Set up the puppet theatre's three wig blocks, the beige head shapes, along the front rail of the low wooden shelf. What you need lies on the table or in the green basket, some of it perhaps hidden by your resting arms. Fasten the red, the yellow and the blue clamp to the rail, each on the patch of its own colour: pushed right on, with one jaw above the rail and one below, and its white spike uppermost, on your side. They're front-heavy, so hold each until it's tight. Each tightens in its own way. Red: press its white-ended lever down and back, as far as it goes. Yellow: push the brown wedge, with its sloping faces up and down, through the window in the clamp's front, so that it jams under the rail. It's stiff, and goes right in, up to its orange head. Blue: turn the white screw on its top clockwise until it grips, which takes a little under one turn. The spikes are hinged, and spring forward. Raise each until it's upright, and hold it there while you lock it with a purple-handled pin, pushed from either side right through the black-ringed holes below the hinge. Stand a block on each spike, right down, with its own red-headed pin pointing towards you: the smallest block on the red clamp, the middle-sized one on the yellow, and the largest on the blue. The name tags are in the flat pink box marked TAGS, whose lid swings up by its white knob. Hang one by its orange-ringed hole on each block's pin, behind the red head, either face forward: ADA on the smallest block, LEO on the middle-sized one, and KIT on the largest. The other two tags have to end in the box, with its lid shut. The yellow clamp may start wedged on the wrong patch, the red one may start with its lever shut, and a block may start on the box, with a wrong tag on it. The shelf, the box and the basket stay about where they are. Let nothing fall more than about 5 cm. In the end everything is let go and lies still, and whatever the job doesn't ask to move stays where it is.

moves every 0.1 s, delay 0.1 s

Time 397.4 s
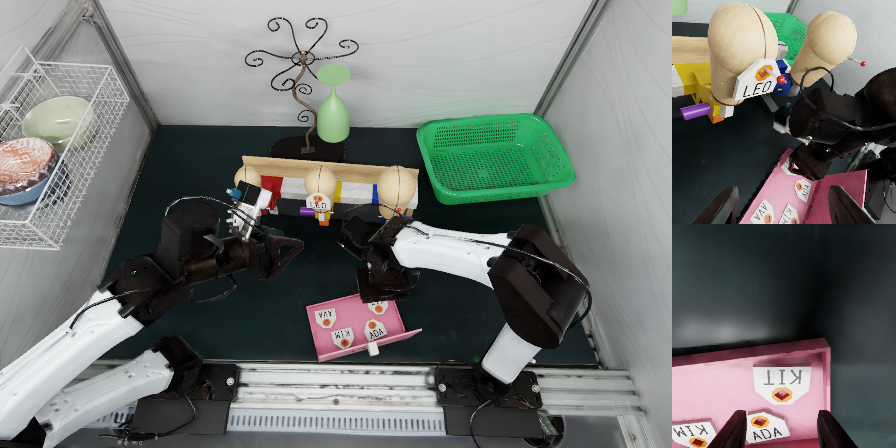C557 R523707332501600500599499513048 L480650338576542550565455439061

R499513500500500500500
R499512500499500499500
R500511499
R501509499499500498500
R500506500
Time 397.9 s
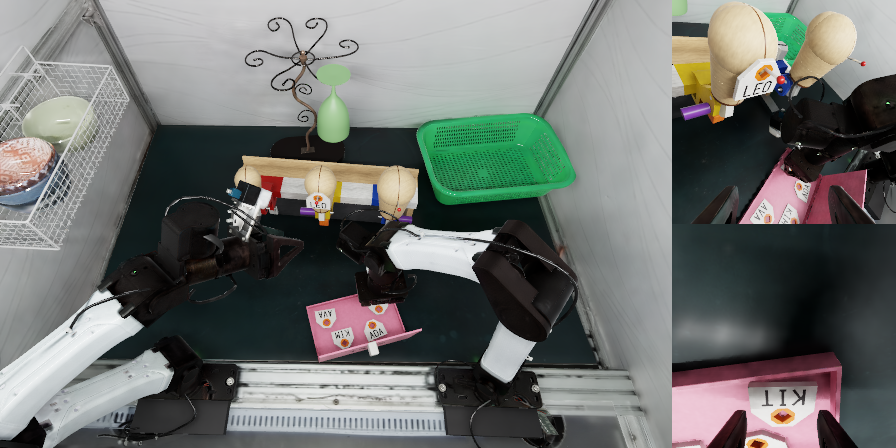C557 R523711332503600499599498513048 L480650338576542550565455439061

R500505500500500499508
R499503500500500500508
R499502500500500500505
hold
hold
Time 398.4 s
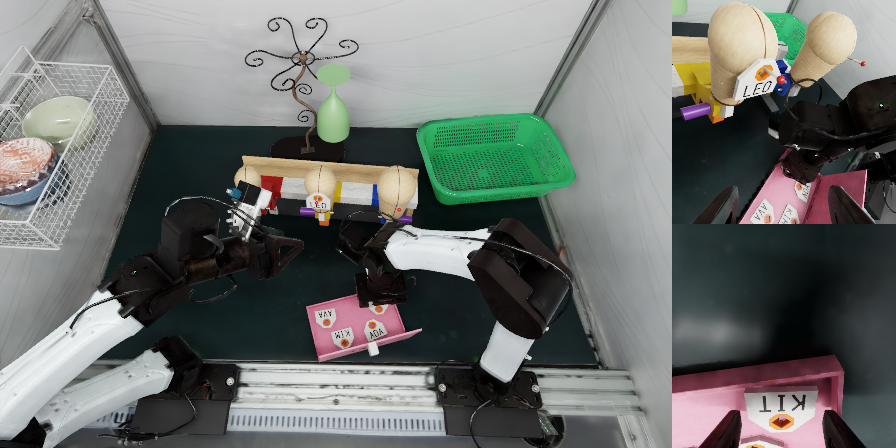C557 R523712332504600498599497512056 L480651338576542550565455439061

hold
hold
hold
R500503500
R501506500499500498500
R501507500
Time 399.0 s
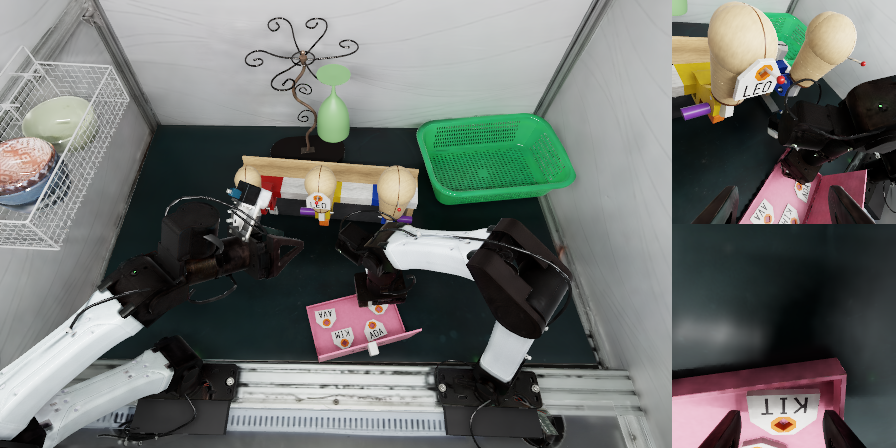C557 R523713332503600498599497512056 L480651338576542550565455439061

R501507499498500497500
R500503501
R500503501
R500503501500500500495
R500503500500500500495
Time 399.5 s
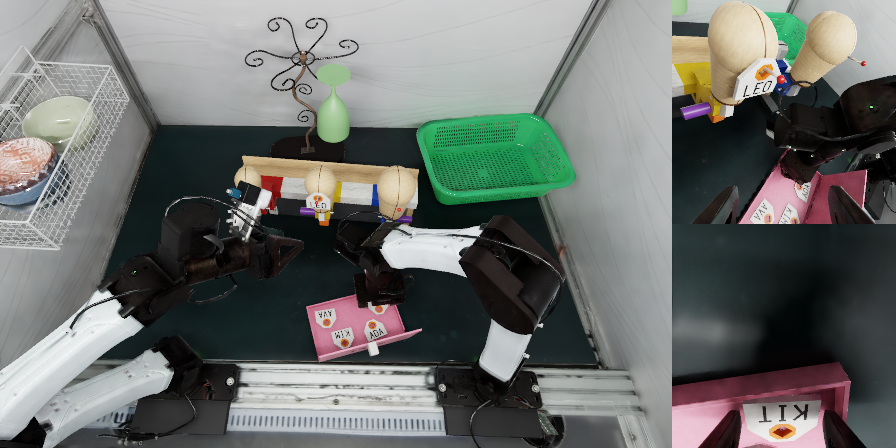C557 R523714332505600496599495512055 L480651337576542550565455439061

R501503500500500500492
R502503500500500499492
R502503500500500499492
R504502500500500498492
R504502500500500498495
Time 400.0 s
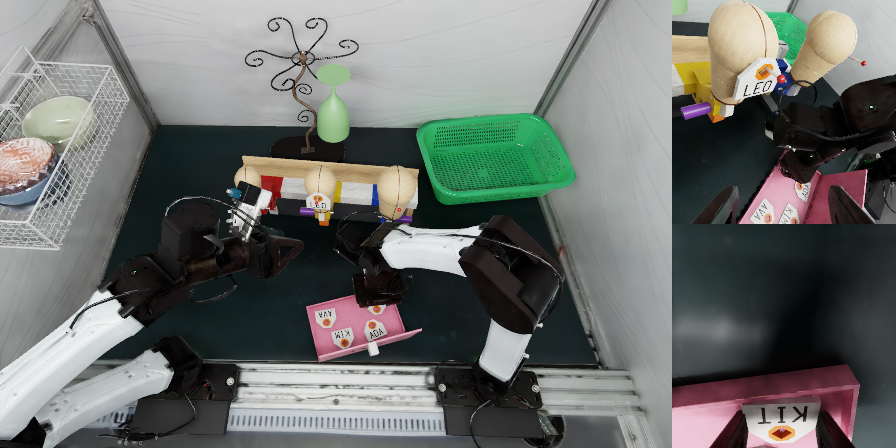C557 R522714332504600496599497512046 L480651337576543550565455439061

R504502500500500498495
R503502500500500498506
R504502500
R503502500
R504502500
R504502500
R504502500
R503502500
R504502500
R505495498
R507489497
R510474494501498497500
R514460490501497497500
R518451490505483491500
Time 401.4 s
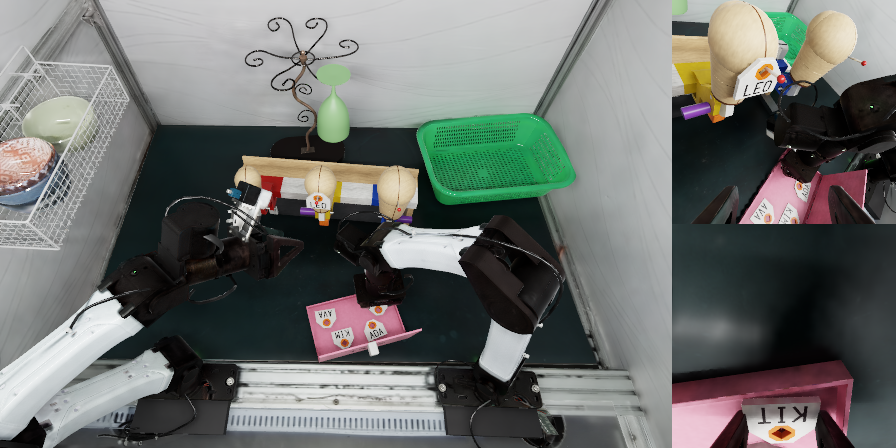C557 R524713331506600495599495512045 L480651337576543550565455439061

R520449491508470486500
R523455490509458480500
R527461491509454475500
R528459497509452473500
R526456502510452473500
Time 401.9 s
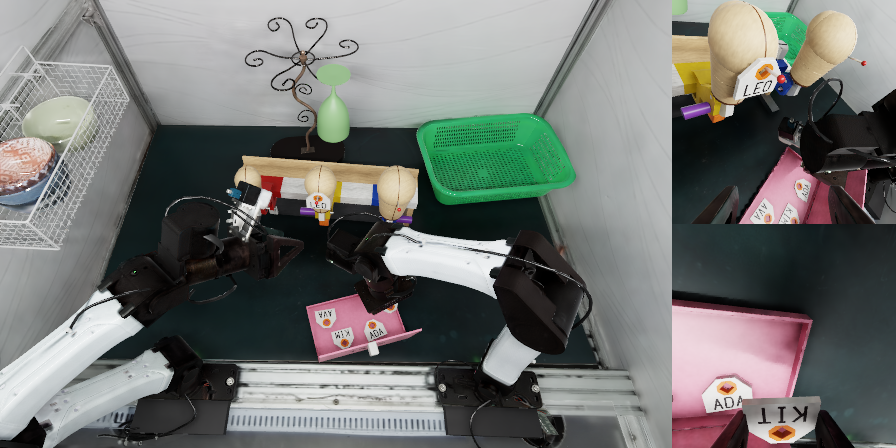C557 R528699328522597509585476547045 L480651337576543550565455439061

R520448508513451474500
R515443512515451475500
R505432519522453478500
R497423524527456481500
R490412528534465490500
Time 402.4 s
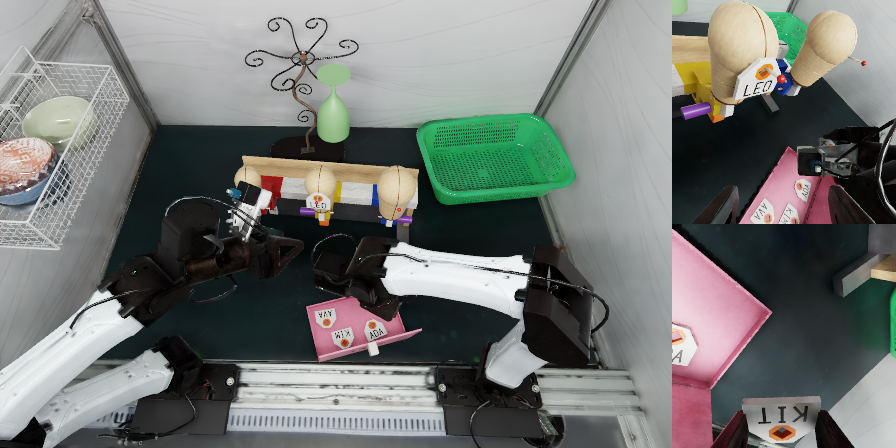C557 R530684330533584542536447577045 L480651337576543550565455439061

R485404530539473499500
R488399529541482508500
R491396527541489514500
R497417528534494514500
R501438529527498512500
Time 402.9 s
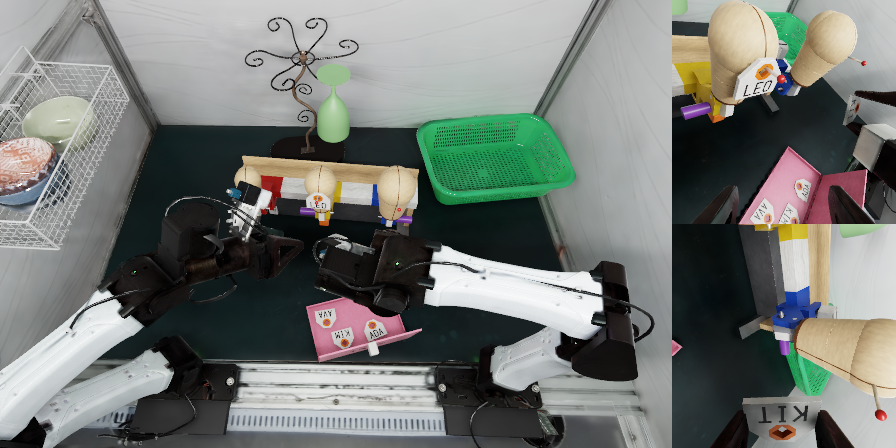C557 R524653339513557581519418555045 L480651337576543550565455439061

R503462521517500507500
R503478513511501503500
R502486505506500501500
R503489502505500501500
R504491501504500501500
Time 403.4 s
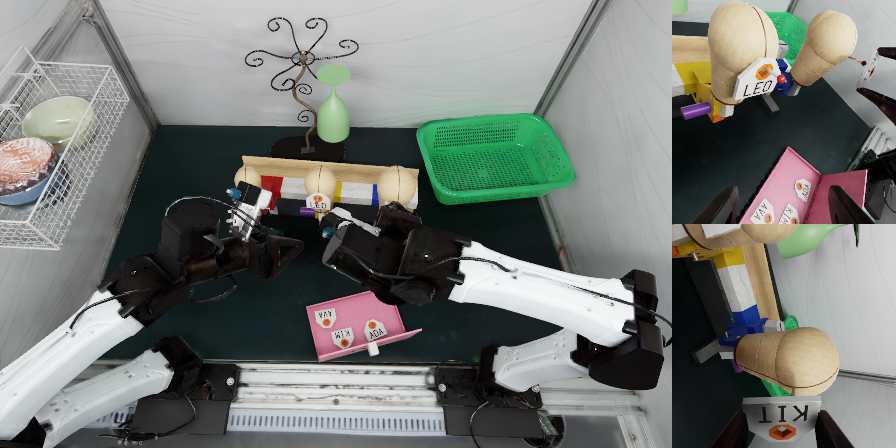C557 R523643345509544589523412542045 L480651337576543550565455439061

R504491501503500502500
R504492500503500502500
R504493499
R503496499
hold
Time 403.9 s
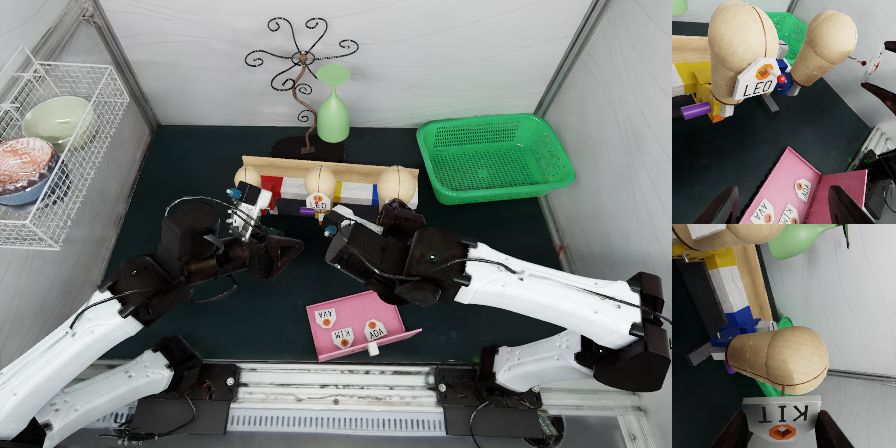C557 R524640346508542591524411539045 L480651337576543550565455439061

hold
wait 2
R500501502
R500501503500501499500
R500501505499502499500
R500502506499503499500
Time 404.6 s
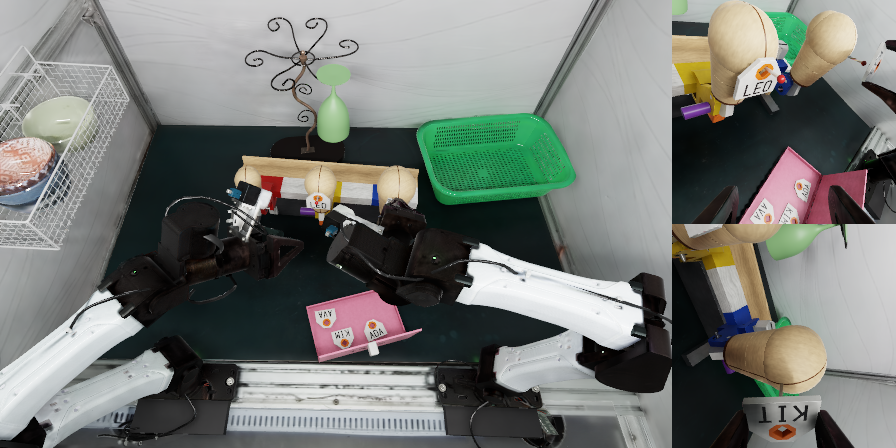C557 R524640346508541591524411538045 L480651337576543550565455439061

R499502506
R499501505
R499499503
R499498502
R499498502
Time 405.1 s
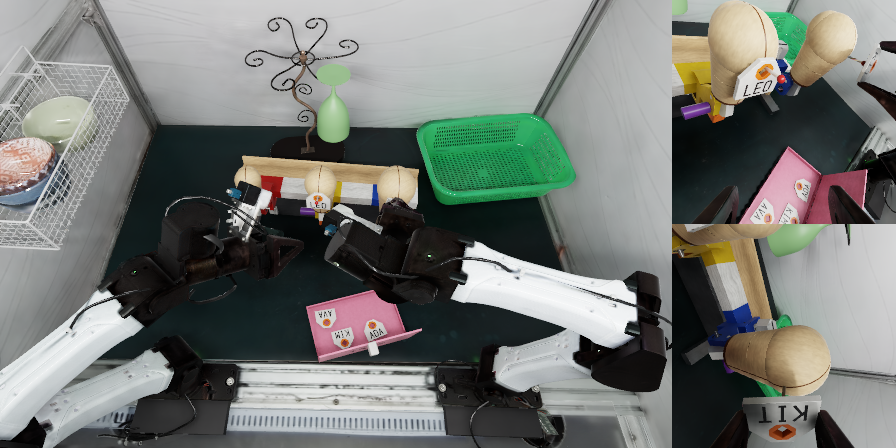C557 R524641347510541590523411538045 L480651337576543550565455439061

R499498502
R499498502
hold
hold
hold
hold
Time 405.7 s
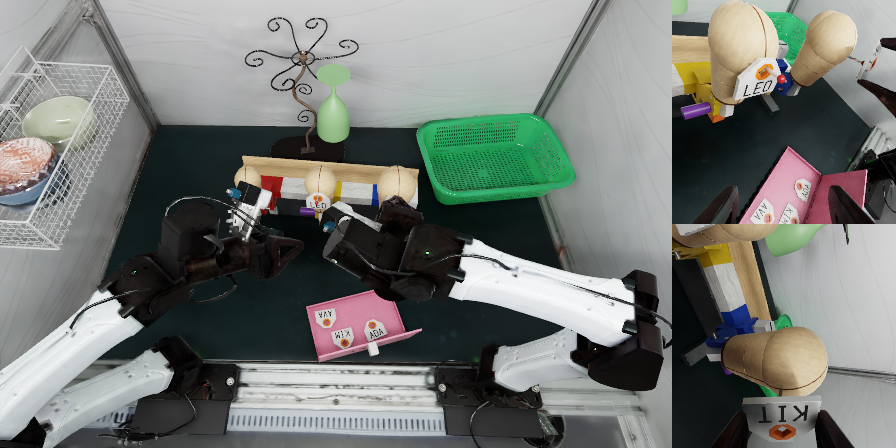C557 R524641347511542590524411538045 L480651337576543550565455439061

R500501502
R500502504500501499500
R499503505499502498500
R498504505
R498504505499502498500
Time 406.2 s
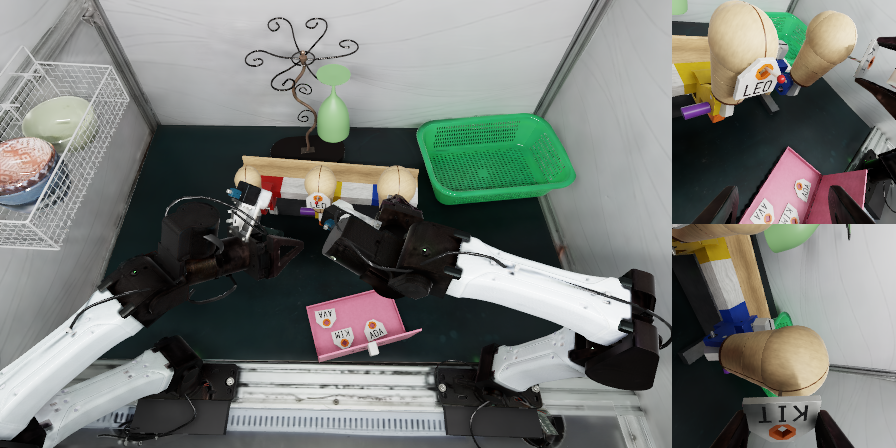C557 R524641348513542590524411538045 L480651337576543550565455439061

R500504505
R500504505500502499500
R500503506500502499500
R499502504
R498501502
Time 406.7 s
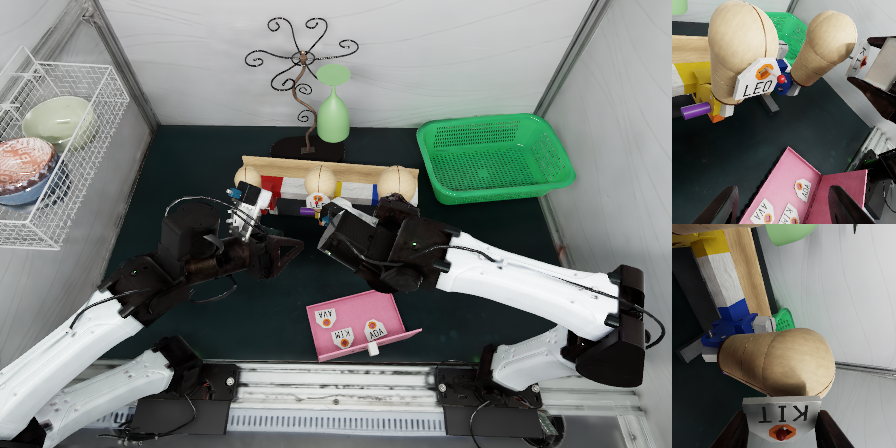C557 R525643350517542589522410538045 L480651337576543550565455439061

R498499501
hold
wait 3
R500502503500501499500
R501504506499502498500
R501504506499502498536
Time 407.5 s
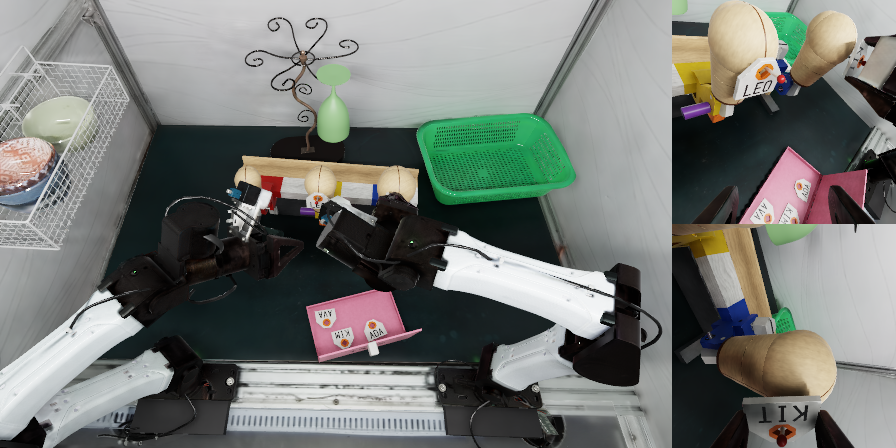C557 R524643351518542589523410538045 L480651337576543550565455439061

R501503503499501498536
R500501500500500499521
hold
hold
hold
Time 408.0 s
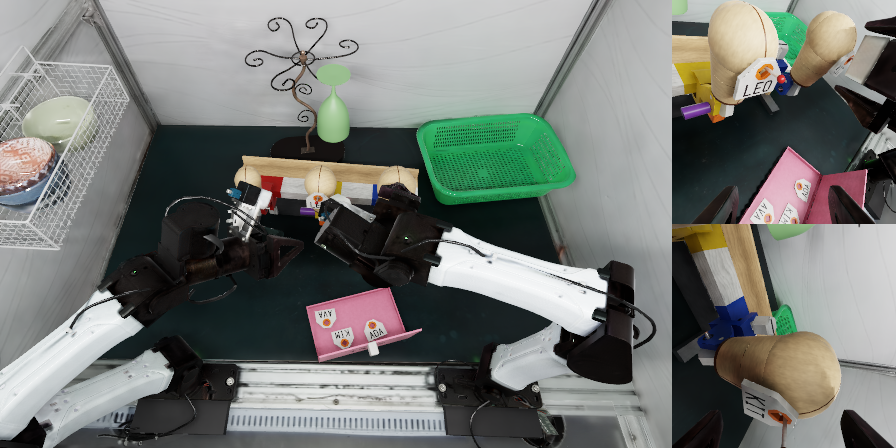C557 R525644352520543588522410538080 L480651337576543550565455439061

hold
hold
R501497491
R501493481
R504490469495501506500
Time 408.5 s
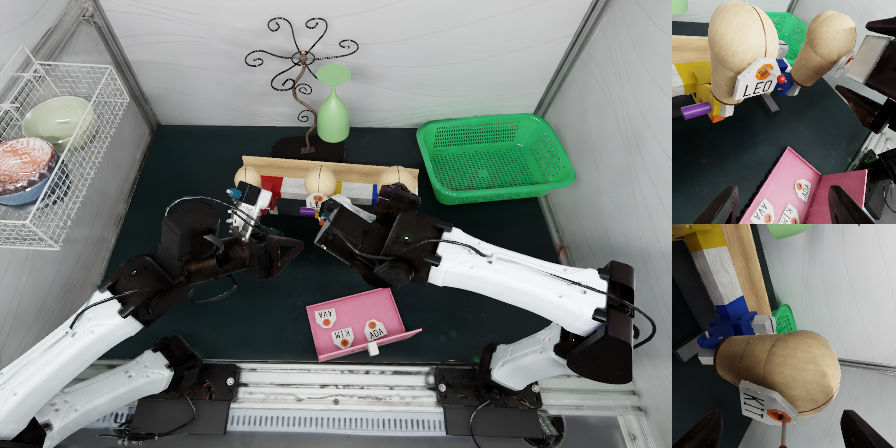C557 R525644352520543588522410538080 L480651337576543550565455439061

R509490460491503512500
R518497460483508522500
R523506462476511529500
R522517463469514533495 L489503504501496501500
R517523460466515535495 L478507508503491501500
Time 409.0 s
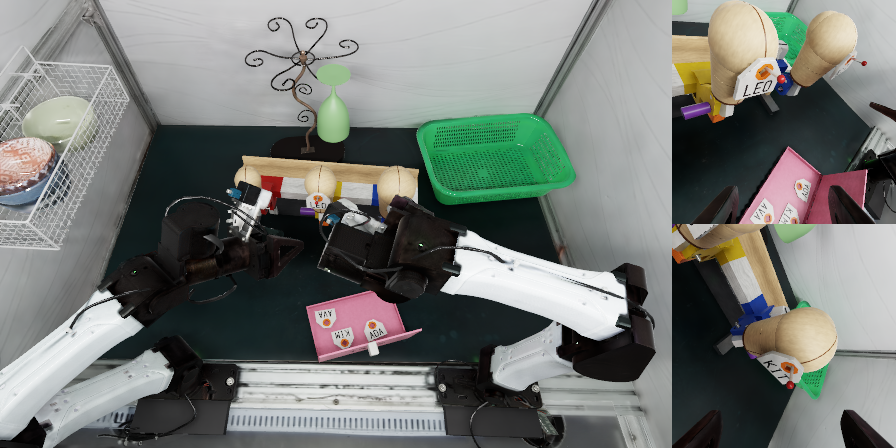C557 R525640340512556582544423546079 L480651337576542550565455439061

R503542460462517531492 L459515513506483503500
R491560461459518527492 L445525516507477506500
R483578464458518519492 L435532516508473508500
R478587466459518514492 L431535515509470510500
R477588469462517511492 L429540511508469511500
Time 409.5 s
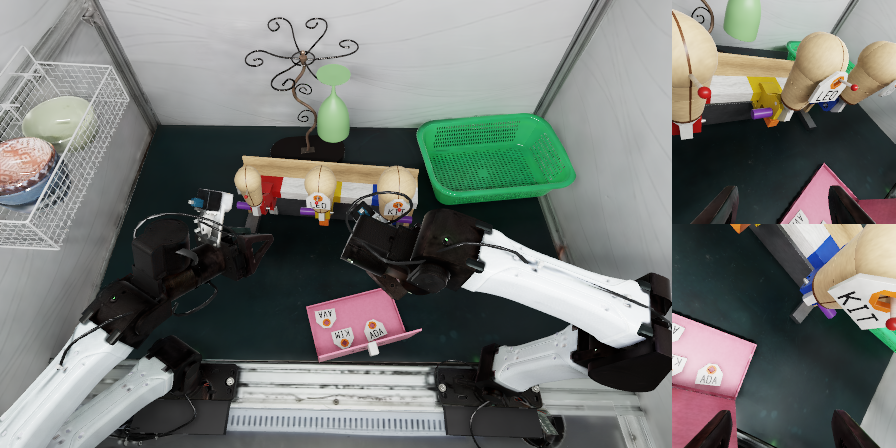C557 R527656329503586551575464555066 L462655343559537572580461454061

R478588470464517510492 L429542509507468513500
R484584470467518509492 L429543506505468513500
R487580469468518509492 L431542503505468514500
R489567473475514508493 L443536500503473512500
R491554478481510508500 L455531498501479511500
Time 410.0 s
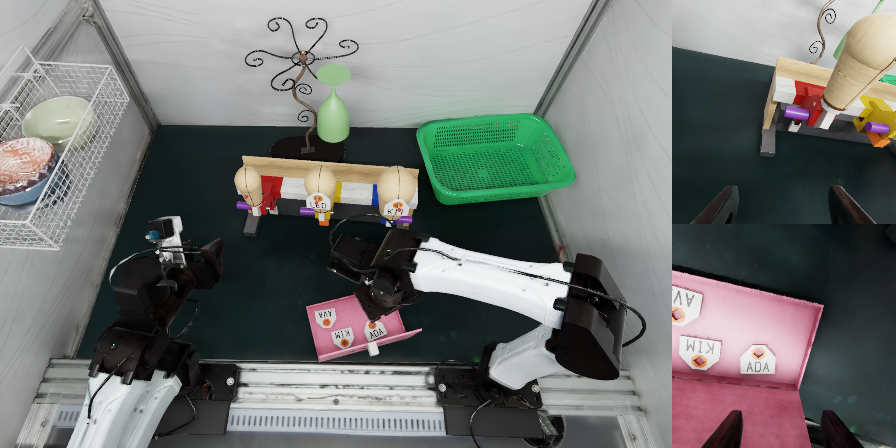C557 R523690321506599514589489545053 L434668346517531594596474491061

R490531485488506507500 L473520499500488508500
R492516489492503506500 L485513500499494505500
R495507492494502504500 L495509500498498504500
R500505491495501502500 L498508500498500503500
R504505491495501500500 L499508500498500502500
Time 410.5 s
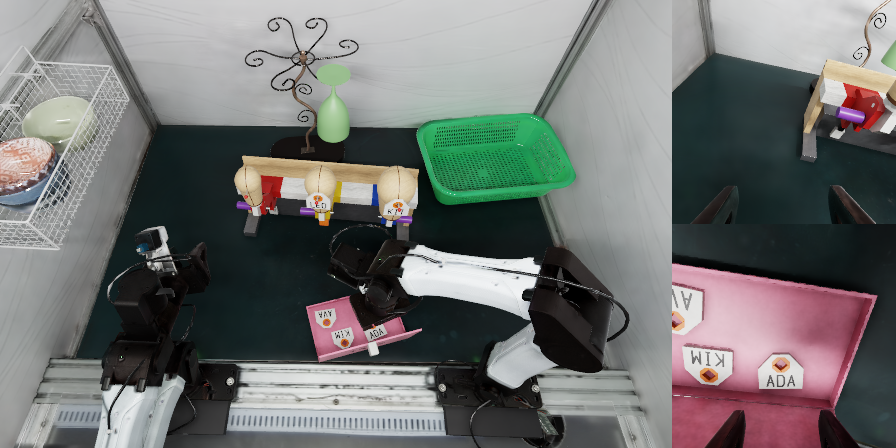C557 R520699319499600505592499540050 L425673346501529596598480505061

R505505490495500499500 L499508500
R505504492496500499500 L500507500
R503502494497500499500 L500505500
R503501496 L500503500
R502500498
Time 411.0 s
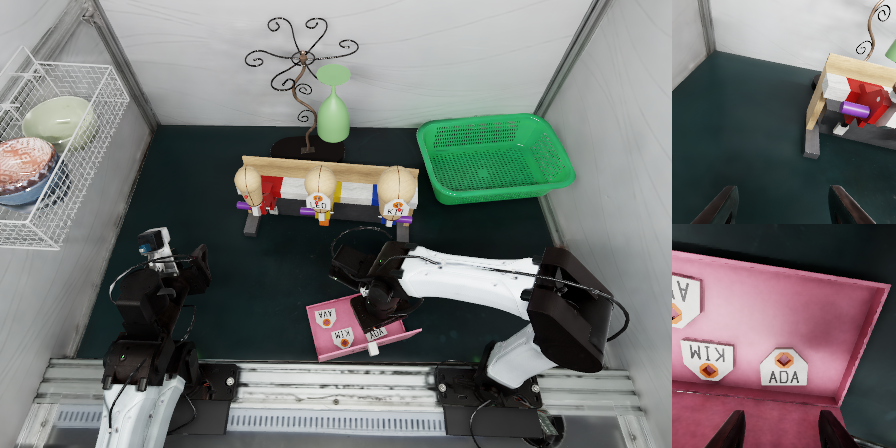C557 R520700317499600501592501539050 L425674346501531595598482505061

R503500499
R502500500
hold
hold
hold
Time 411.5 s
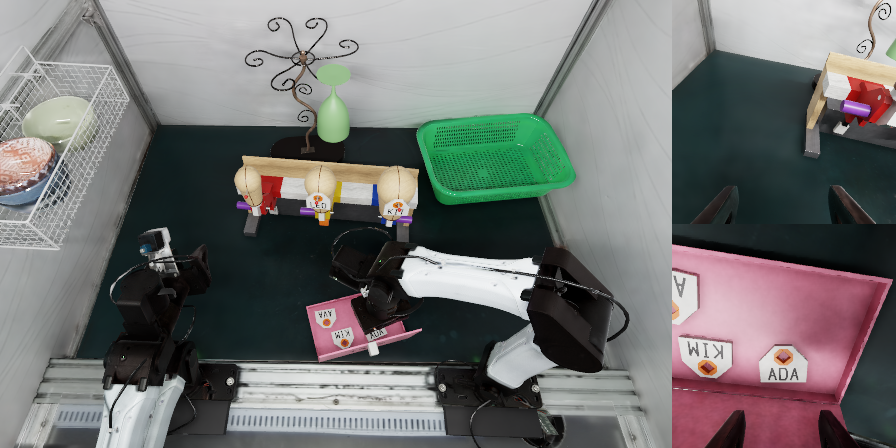C557 R521700316499600500592501539050 L425675346501531595598482505061

hold
R500509500
R500517499
R500524499
R497524501
R494520503
